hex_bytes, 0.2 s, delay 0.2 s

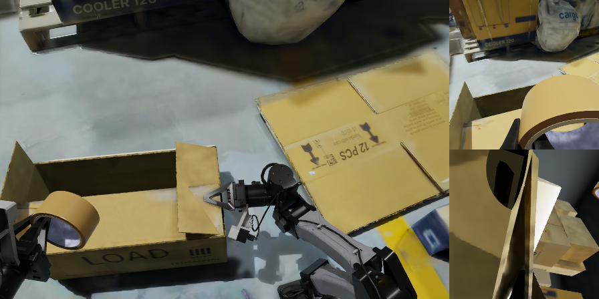R -39 785 339, -100 1 -7, 0 -97 -24, 4. L -309 546 198, 13 29 95, 99 2 -14, 13. Camera 1061, 0 85 52, 100 0 0

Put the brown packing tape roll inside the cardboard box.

82B7F080380A80A7E2FFF800800800800800800FFF
